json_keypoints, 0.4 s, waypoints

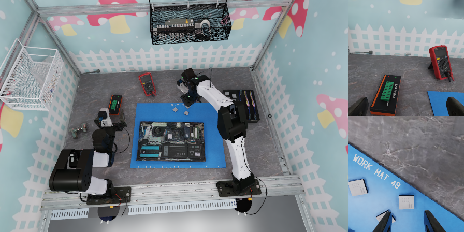R 462 -105 50, 19 11 -97, 55 -83 1, 41. L 368 284 138, 100 -7 -5, -7 -99 8, 94. Camera -95 10 948, 47 -3 -88, -6 -100 0
{"right": {"points": [439.2, -118.3, 166.5, 445.7, -79.4, 49.2, 479.2, -129.9, 50.0]}, "left": {"points": [248.8, 292.1, 144.6, 364.6, 227.2, 142.6, 372.1, 340.2, 133.7]}}

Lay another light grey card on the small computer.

{"right": {"points": [442.8, -118.5, 147.5, 444.7, -80.4, 29.7, 478.9, -131.5, 29.7]}, "left": {"points": [248.9, 292.1, 144.7, 364.7, 227.2, 142.7, 372.1, 340.2, 133.9]}}
